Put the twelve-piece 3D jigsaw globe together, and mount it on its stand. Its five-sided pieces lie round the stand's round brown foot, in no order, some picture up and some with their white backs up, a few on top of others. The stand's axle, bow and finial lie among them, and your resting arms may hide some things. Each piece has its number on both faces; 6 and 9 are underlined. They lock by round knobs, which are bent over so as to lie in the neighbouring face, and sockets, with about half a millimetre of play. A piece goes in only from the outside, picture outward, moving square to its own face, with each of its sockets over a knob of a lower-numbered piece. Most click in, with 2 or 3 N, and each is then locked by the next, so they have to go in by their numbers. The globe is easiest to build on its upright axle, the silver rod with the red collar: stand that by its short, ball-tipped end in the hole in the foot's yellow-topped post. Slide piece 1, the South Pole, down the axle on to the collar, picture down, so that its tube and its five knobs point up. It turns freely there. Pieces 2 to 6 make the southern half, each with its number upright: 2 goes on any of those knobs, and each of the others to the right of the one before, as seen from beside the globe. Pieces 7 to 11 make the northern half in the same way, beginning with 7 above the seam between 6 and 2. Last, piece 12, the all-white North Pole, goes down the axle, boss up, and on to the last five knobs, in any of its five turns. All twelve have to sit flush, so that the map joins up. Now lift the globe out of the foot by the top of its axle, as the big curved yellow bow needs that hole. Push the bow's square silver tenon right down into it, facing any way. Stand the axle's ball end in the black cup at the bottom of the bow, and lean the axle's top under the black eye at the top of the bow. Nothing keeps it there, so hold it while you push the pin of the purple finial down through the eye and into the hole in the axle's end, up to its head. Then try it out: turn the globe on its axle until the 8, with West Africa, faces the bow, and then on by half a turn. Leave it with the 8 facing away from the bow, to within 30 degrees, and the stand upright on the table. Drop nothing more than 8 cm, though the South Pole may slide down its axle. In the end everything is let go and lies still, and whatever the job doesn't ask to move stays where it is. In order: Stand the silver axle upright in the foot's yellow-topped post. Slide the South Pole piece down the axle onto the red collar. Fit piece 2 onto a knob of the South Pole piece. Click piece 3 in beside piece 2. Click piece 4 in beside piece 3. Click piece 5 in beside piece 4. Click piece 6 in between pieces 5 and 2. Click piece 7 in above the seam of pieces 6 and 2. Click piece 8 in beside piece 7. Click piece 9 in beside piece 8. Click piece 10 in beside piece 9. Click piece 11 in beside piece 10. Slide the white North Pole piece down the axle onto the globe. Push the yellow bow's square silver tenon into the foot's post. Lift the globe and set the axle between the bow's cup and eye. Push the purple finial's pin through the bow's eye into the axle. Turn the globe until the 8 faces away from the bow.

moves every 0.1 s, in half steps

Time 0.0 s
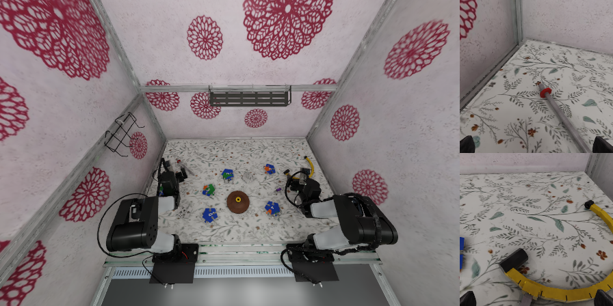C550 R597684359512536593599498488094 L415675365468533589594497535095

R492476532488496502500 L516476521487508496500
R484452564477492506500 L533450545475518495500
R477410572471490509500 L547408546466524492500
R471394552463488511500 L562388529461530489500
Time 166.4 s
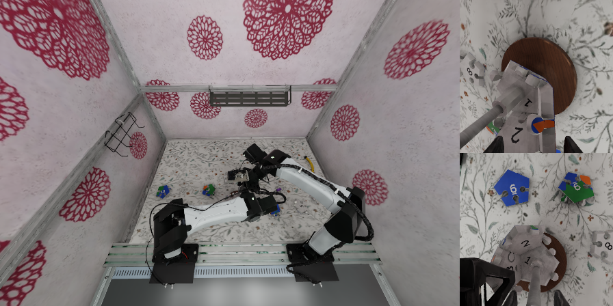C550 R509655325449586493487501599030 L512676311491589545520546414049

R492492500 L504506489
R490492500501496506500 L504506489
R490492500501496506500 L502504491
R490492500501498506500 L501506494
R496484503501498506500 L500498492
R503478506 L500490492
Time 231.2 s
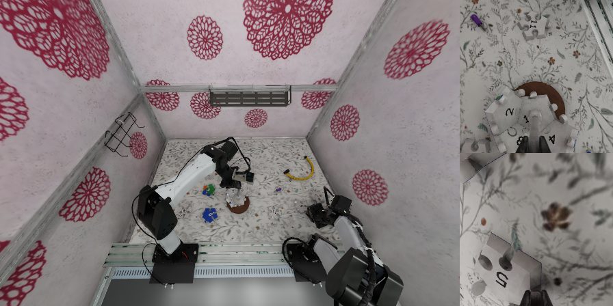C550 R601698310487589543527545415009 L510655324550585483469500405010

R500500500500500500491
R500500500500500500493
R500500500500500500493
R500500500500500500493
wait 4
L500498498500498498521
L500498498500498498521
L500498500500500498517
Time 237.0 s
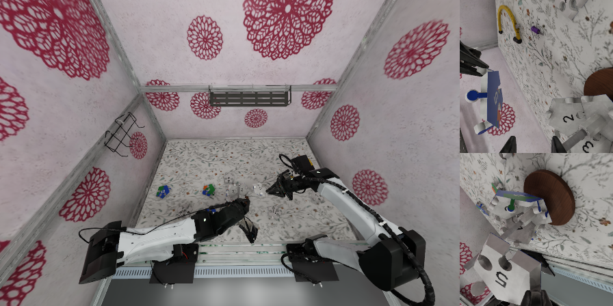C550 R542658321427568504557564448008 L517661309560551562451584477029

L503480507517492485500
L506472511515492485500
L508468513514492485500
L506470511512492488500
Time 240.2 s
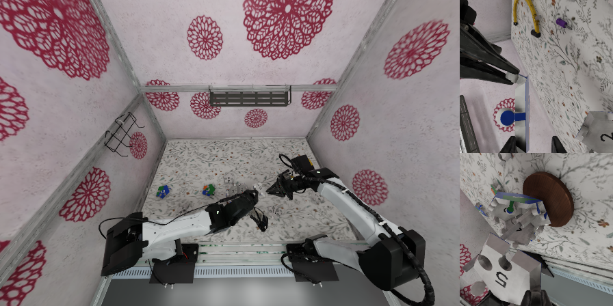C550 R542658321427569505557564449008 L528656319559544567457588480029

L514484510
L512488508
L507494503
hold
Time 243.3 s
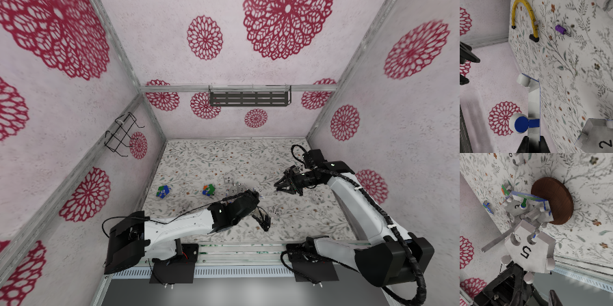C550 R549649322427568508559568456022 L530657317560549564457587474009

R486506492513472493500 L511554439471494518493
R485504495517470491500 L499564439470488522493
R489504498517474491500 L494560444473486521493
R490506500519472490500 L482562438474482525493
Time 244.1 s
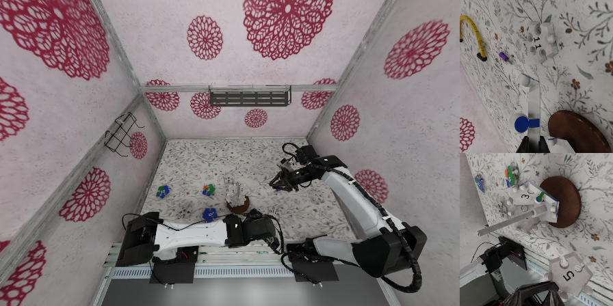C550 R544647323428569502568572487024 L531669297546572552448569450009

R484508503528462485500 L439544477482458526493
R485510505530460486500 L431538491482452524493
R484510503530460486500 L426532508483448519493
R485510505530460486500 L427526514485448517493
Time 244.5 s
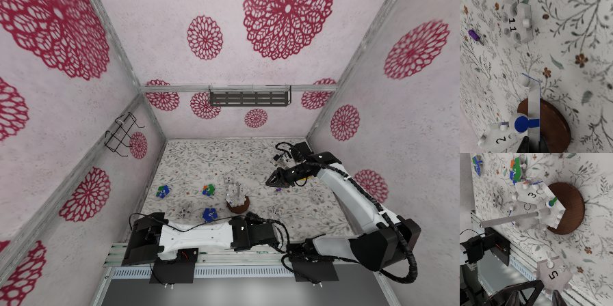C550 R540646325430572499571569516027 L525673294529581551457558431009

R482510503530458486500 L428522520486448515493
R482510503530458486500 L429522523486448513493
R482512503530458486505 L429522525484448513493
R482512503530458486505 L431522523484450511493
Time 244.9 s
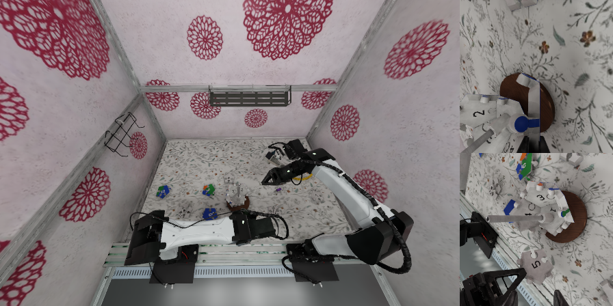C550 R536646326432574497567563540029 L518674297517585550474553419009

R482512503530458486505 L435522520482450512493
R482512501530458486500 L434522518480452512493
R482512501530458486500 L449520508484466513493
R482514501530458488500 L459518500490482514493
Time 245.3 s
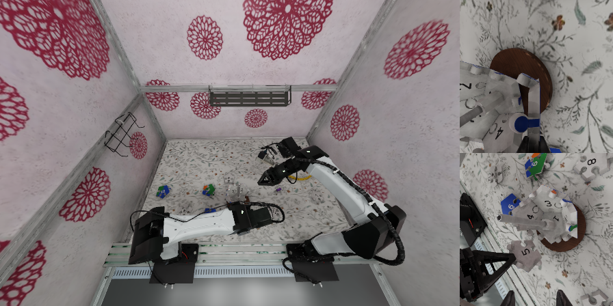C550 R531645326435576495555551566033 L512675302506589545497545411009

R480514502530458488500 L472516491495494515493
R480514502530458488500 L476516492497498515493
R478512502530458488500 L478514492497500515493
R478512502530458488500 L478514494497500515493
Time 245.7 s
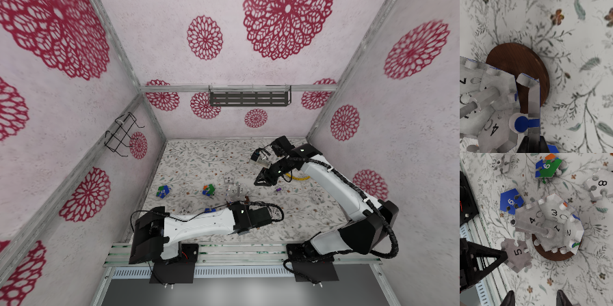C550 R527645327437578494541540582033 L511675301504590544498544410009

R478514502530458488500 L481512495498500513493
R478516500528458489500 L487506496500500508493
R478516500528458489500 L493502497
R478514500528458489500
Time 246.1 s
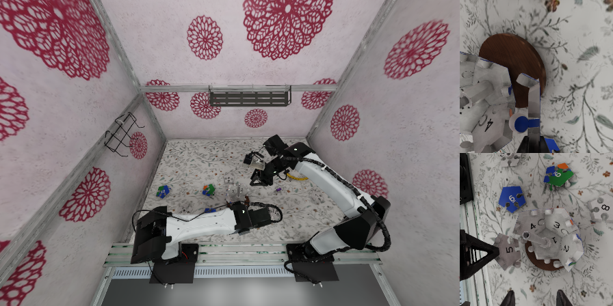C550 R521644327440580493519523596033 L508677301499590543496543410009

R480514500528460489500
R484516499524464489500
R487518498520470488500
R489518498516474489500
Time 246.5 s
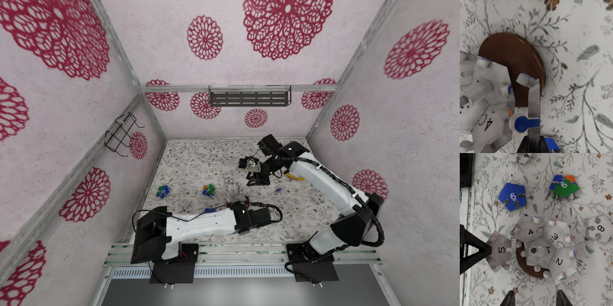C550 R517644327441581493502510599033 L508677301499590543496543410009

R489516498514476489500
R491516498514478489500
R491516498512480490500
R498518498506486491500
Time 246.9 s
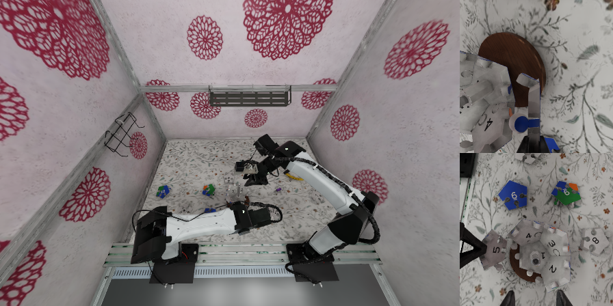C550 R514644326443582493488500599033 L508677301499590543496543410009

R502518500502494489500
R508518499498498490500
R508518499498502490500
R508516499496502491500
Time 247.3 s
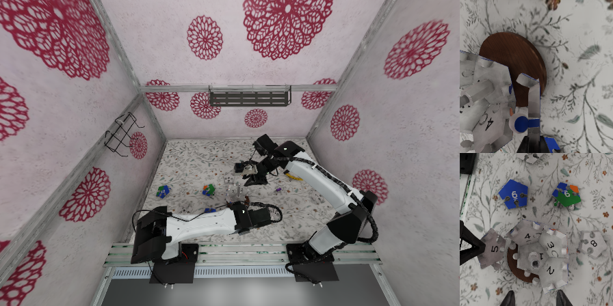C550 R514644326443582493485499599034 L508677301499590543496543410009

R508516499496502491500
R506516499497502493500
R504512499497502494500
R502506498
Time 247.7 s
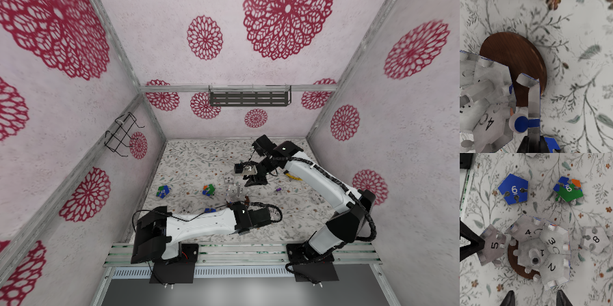C550 R515646327446584492486500599034 L508677301499590543496543410009

R502504498
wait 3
R489514498
R479526498
R473534497
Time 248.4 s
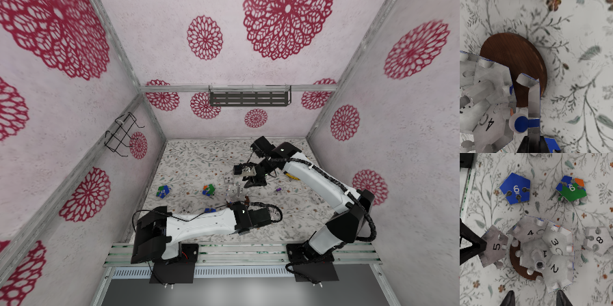C550 R513648325447584491485501599034 L508677301499590543496543410009

R478528502
R481520508
R483516509
R483516507
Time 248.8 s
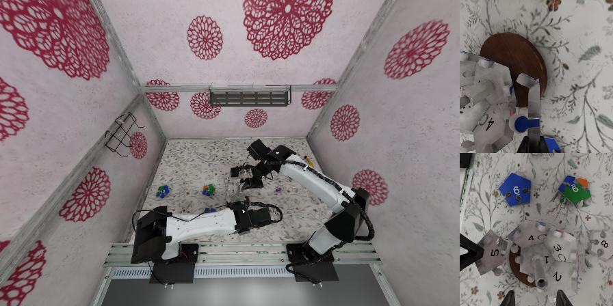C550 R511651325447584491485502599034 L508677301499590543496543410009

R483518505
R483518505
R483518505
R485518505
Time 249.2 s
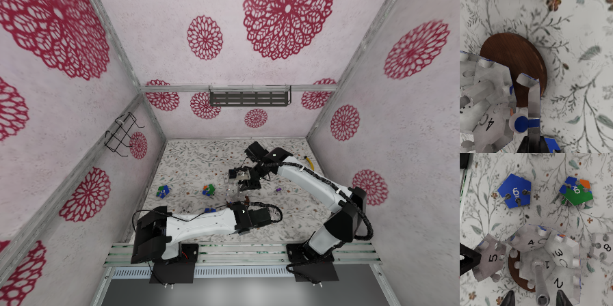C550 R509653325447584491485502599034 L508677301499590543496543410009

R489512506
R493508507
R495504507
R495504505
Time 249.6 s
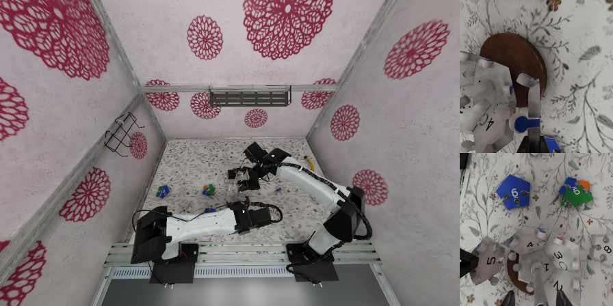C550 R508654325447584491486501599034 L508677301499590543496543410009

R497504505
R497504505
hold
hold
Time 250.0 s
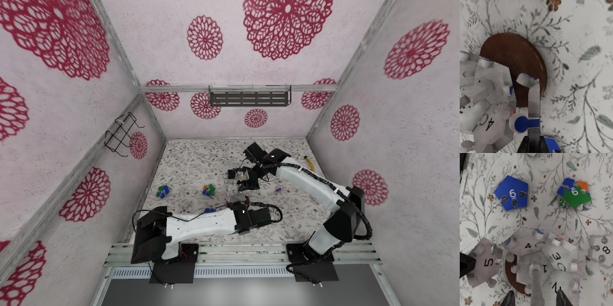C550 R508654325446584492486501599034 L508677301499590543496543410008

hold
hold
hold
R502500500500500498467
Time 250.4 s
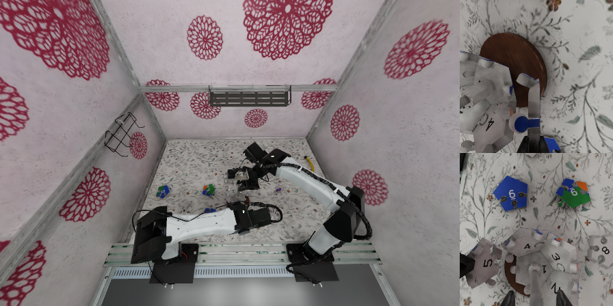C550 R508654326446584492486500599023 L508677301499590543496543410008

R502500500500500498467
R502500498500500498487
R502500498500500498492
R502500498500500498492
R502500498500500498492
R502500500500510500492
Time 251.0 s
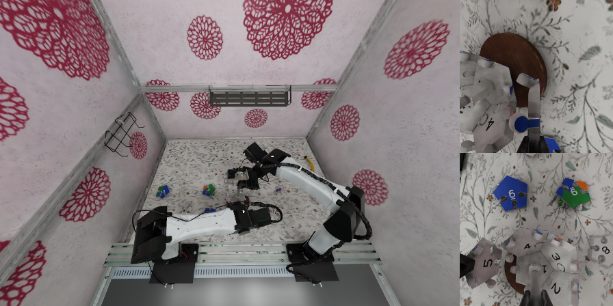C550 R508655326446584492487501599009 L508677301499590543496543410008

R502500500500518500492
R502500500500526500492
R502500500500530500492
R506508499497524496492
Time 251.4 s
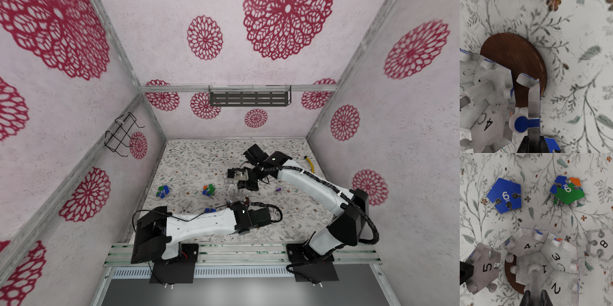C550 R508655326446584498497500600009 L508677301499590543496543410008

R509512496495516495492
R511518494495510493492
R515522491494508491492
R518528488492506489492
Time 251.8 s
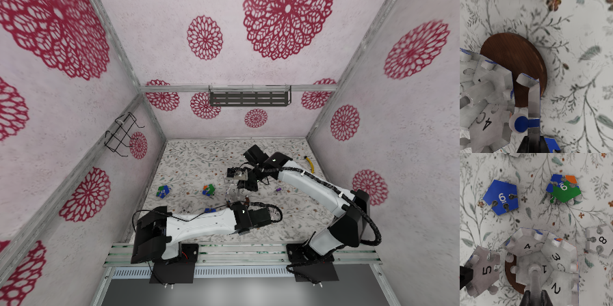C550 R507655326446584500501501600009 L508677301499590543496543410008

R522532488492506487492
R522534488492504487492
R522534488492504487492
R522534486492504487492
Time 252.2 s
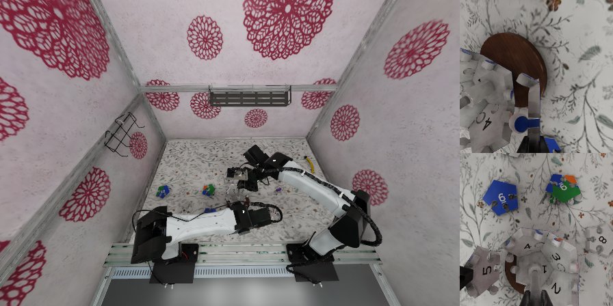C550 R507655326446584500501501600009 L508677301499590543496543410008

R522534486492504487492
R522534488492504487492
R520534488490504488492
R520534488490504488492
R520534488489504486492
R522534488491504485492
R520534488489504486492 L500504510
R520534488490504488492 L501506518502502498493
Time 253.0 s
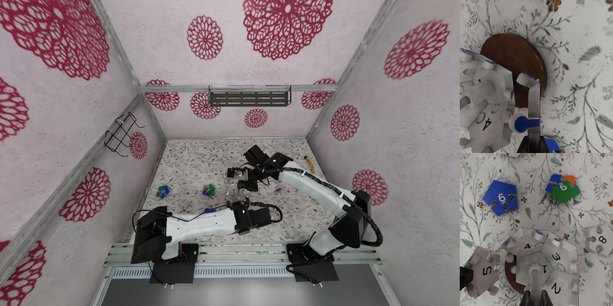C550 R508655326446584500501501600009 L509677301500590543497543410008

R520534488490504488492 L500510522
R520534488491504485492 L500510524
R522534488491504485492 L500504524
R522534488489504486492 L502498524
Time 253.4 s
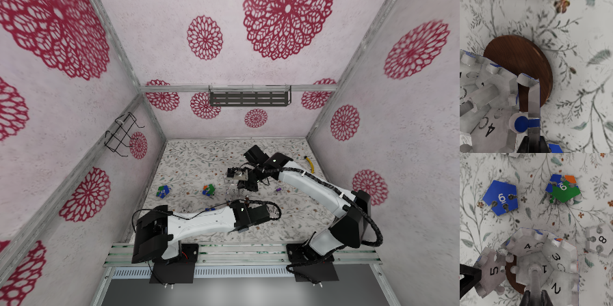C550 R508655326446584500501501600009 L509678304501590544497544410008

R520534486490504488492 L501498518
R520534486490504488492 L501496516
R520534488489504486492 L503494514
R522534488491504485492 L504494511
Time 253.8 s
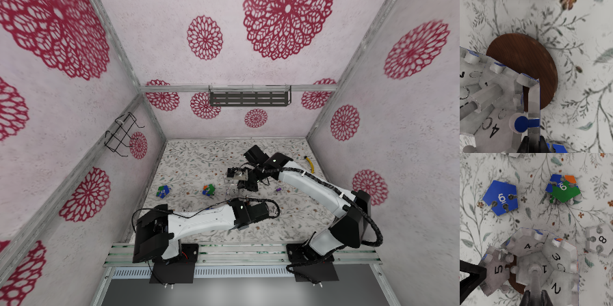C550 R508655326446584500501501600009 L508678305500590544497544410008

R522534488491504485492 L506494509
R520534488490504488492 L508494509
R520534486490504488492 L507494507
R520534486490504488492 L507494507
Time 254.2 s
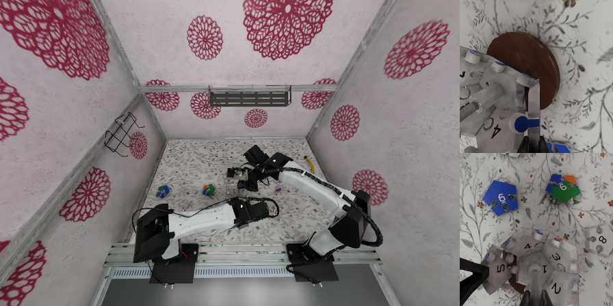C550 R508655326446584500501501600009 L508678306499590544496544410008

R520534488491504485492 L509492502
R522534488491504485492 L508494500
R522534488492504487492 L504496499
R520534486490502488492
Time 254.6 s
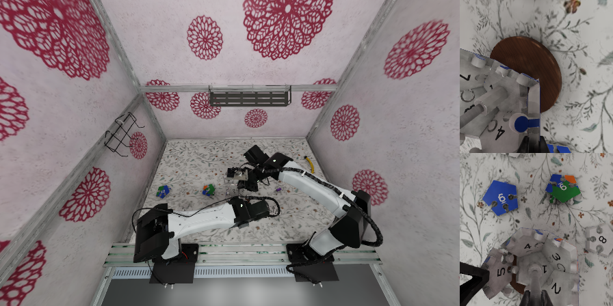C550 R508655326446584500501501600009 L509677306501590544496544410008

R520534486490502488492
R520534488491504485492
R520534488491504485492
R520534488491504485492 L498502502502498498493
R520534486490502488492 L498504502
R520532486490502488492 L497502505
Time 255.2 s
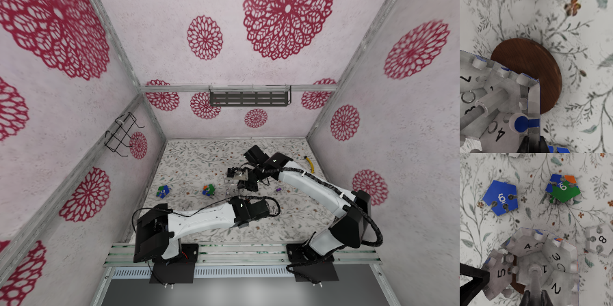C550 R508655326446584500502501600009 L509677307502590544496544410008

R520534486490502488492 L494504503
R520534488491504485492 L492504501
R522534488491504485492 L494502501
R520534488492504487492 L494502501
R520534486490502488492 L492502501
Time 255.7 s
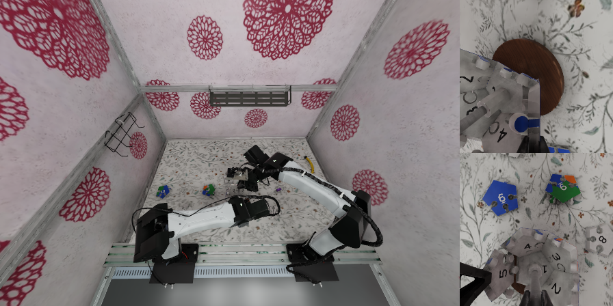C550 R508655326446584500502501600009 L510677307502590544497544410008

R520534486490502488492 L494502501
R520534488489504486492 L494502501
R520534488491504485492 L494500501
R520534488491504485492 L494500503
R520534488491504485492 L494500503
R520532486490502488492 L494500503
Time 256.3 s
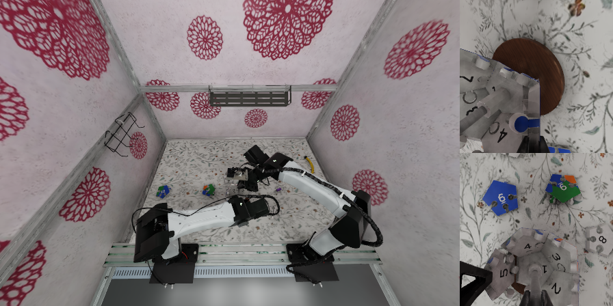C550 R508655326446584500502501600009 L509677308502590544497544410008

R520532486490502488492 L496498503
R520534486490502488492 L496498503
R522534488491504485492 L496498503
R522534488491504485492 L496498503
R520534488491504485492 L496498503
R520534488490502488492 L496498503
R520534486490502488492 L496500503
R520534486490502488492 L496498503
R522534488491504485492 L496498503
R522534488491504485492
R520534488491504485492
R520534486490502488492
R520532486490502488492 L499502494
R520534486490502488492 L500504488
R520534488491504485492 L503506481500502500493
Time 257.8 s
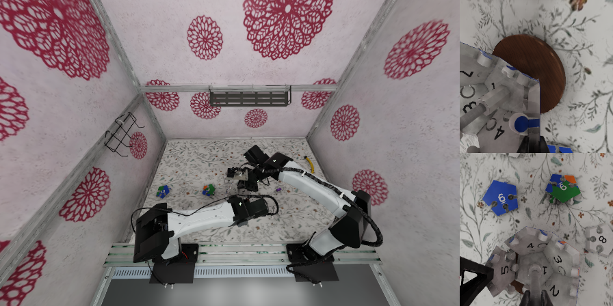C550 R508655326446584500502501600009 L508677308501590544496544410008

R522534488491504485492 L505504483
R522534488491504485492 L507504484
R520534486490502488492 L507504484
R520532486490502488492 L508504486
R520534486490502488492 L508502486
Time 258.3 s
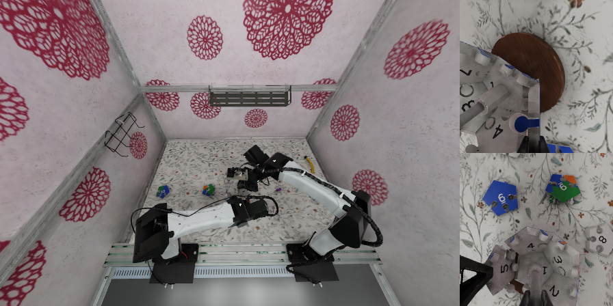C550 R508655326446584500502501600009 L508678308500589545496545411008

R520534488491504485492 L502502487497504496493
R522534488491504485492 L497502493500508498493
R522534488491502485492 L495502495500506498493
R520532486490502488492 L502500498498506498493
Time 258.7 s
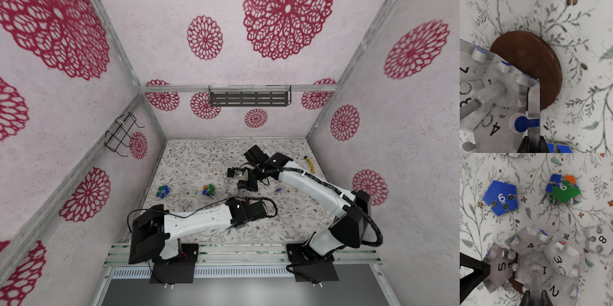C550 R508655326446584500502501600009 L507678307502589545495545411008

R520534486490502488492 L506500499
R520534488492502487492 L506500501
R522534488491504485492 L506500501
R522534488491504485492 L506500501
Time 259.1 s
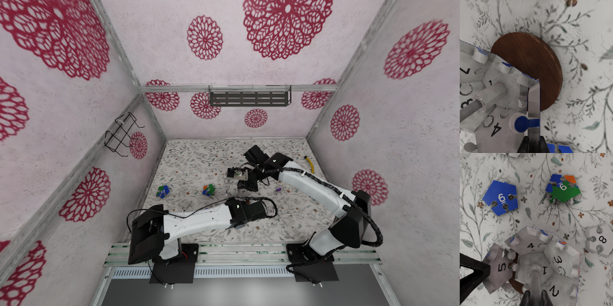C550 R508655326446584500502501600009 L507678307502589545494545411008

R520534488491502485492 L506500501
R520534486490502488492 L507498503
R520532486490502488492 L507498503
R520534488490502488492 L507498503
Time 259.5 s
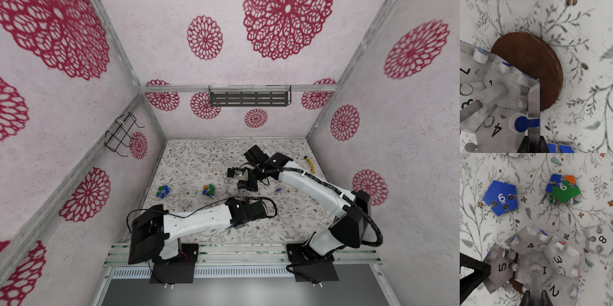C550 R508655326446584500502501600009 L507678307502589545494545411008

R520534488491504485492 L508498500
R522534488491502485492 L508498500
R522534488491502485492 L508500500
R520534486490502488492 L508498500
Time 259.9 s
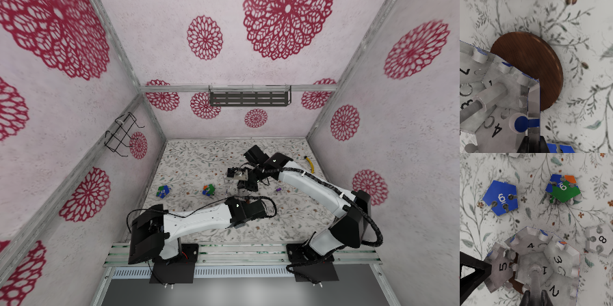C550 R508655326446584500502501600009 L507678307502590545493545411008

R520534488490502488492 L508498500
R522534488491504485492 L508498499
R522534488491504485492 L504500499
R520534488492504487492
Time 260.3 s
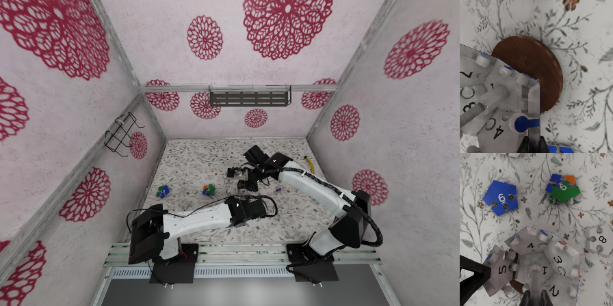C550 R508655326446584500502501600009 L508677307504590544493544410008

R520534486490502488492
R520534486490502488492
R520534488492502487492 L496506499502508502493
R520534488491502485492 L491508498502518502493
R522534488491502485492 L489508496502516502493
R522534488492502487492 L485506495500510502493
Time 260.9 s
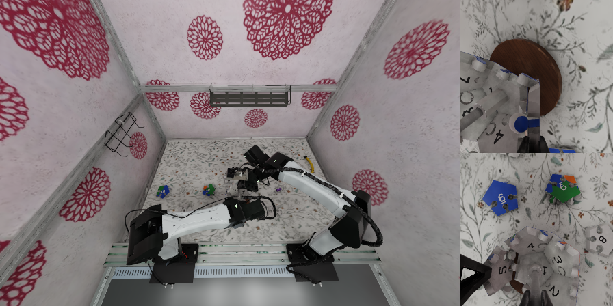C550 R508655326446584500502501600009 L508678307506590544488545411008

R520534488492502487492 L489502498
R520534488491502485492 L492502500
R522534488491502485492 L490502500
R522534488492502487492 L490502500
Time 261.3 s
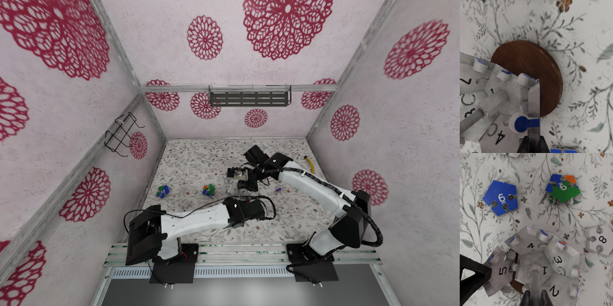C550 R508655326446584500502501600009 L508678307507589544487545412008

R520534488492502487492 L490502500
R520534488492502487492 L492502500
R520534488491502485492 L494502499
R520534488491502485492 L493502497
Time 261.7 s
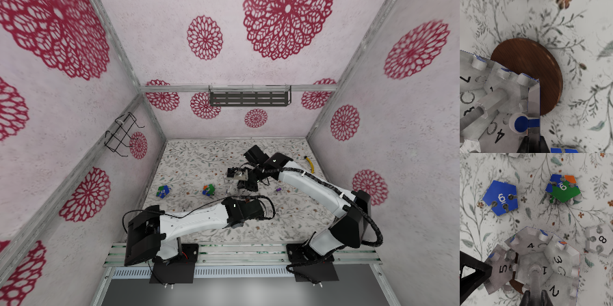C550 R508655326446584500502501600009 L507678307507589544486545412008

R522534488492502487492 L496502499
R520534488492502487492
R520534488491502485492
R522534488491502485492
R520534488492502487492 L498498500
R520534488492502487492
R522534488491502485492
R520534488491502485492 L498498500
R520534488491502485492 L498498502
R520534488492502487492
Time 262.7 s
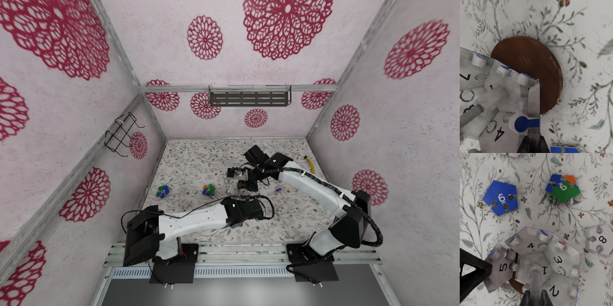C550 R508655326446584500502501600009 L507678307507589544487545412008

R520534488490502488492 L498498502
R520534488490502488492
R520534488491502485492 L500496502
R520534488491502485492 L500496502
R522534488491502485492 L501496504
R522534488492502487492 L501496504
R520534488492502487492 L501494504
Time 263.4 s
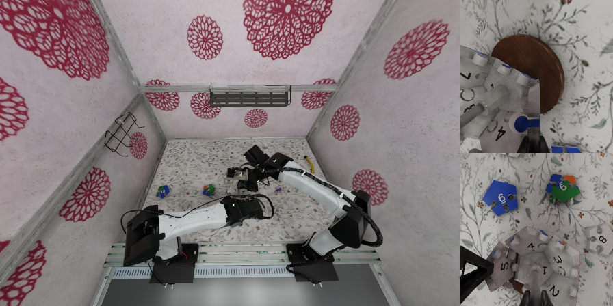C550 R508655326446584500502501600009 L506678308506590544487544411008

R520534488491502485492 L503494504
R522534488491502485492 L503494504
R522534488491504485492 L504494501
R520534488492502487492 L504494501
R520534486490502488492 L504494501
R520534488490502488492 L504494501
R522534488491502485492 L504494501
